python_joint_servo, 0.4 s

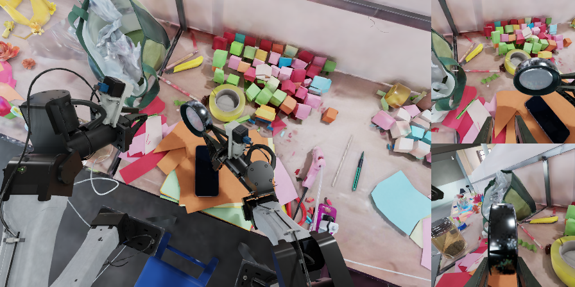R joints 34 103 33 69 -27 17, 329 80 174, 49 87 -2, 83 -47 -30, 32. L joints 20 56 56 -44 31 18, 286 240 260, 76 -28 -59, -26 -96 11, 25. Camera 144 1 768, 26 9 -96, 34 -94 0
right.servo_j([0.589, 1.802, 0.582, 1.200, -0.468, 0.293])
right.gripper.move(0.032)
left.servo_j([0.345, 0.969, 0.972, -0.765, 0.541, 0.317])
left.gripper.move(0.025)

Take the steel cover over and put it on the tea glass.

right.servo_j([0.663, 1.745, 0.672, 1.035, -0.510, -0.195])
right.gripper.move(0.018)
left.servo_j([0.829, 1.071, 1.472, -1.389, 0.449, 0.543])
left.gripper.move(0.092)
